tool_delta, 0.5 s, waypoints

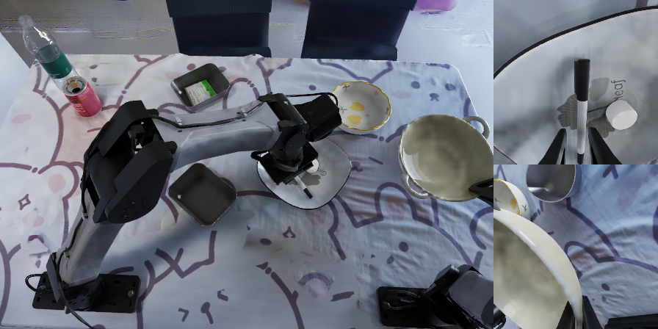R 405 587 249, -32 86 41, 54 52 -67, 7. L 83 691 340, 16 98 12, 83 -19 52, 24. Camera 737, -2 89 46, 100 2 0

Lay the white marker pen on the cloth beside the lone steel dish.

R500500500500500500493 L498502521500500500496
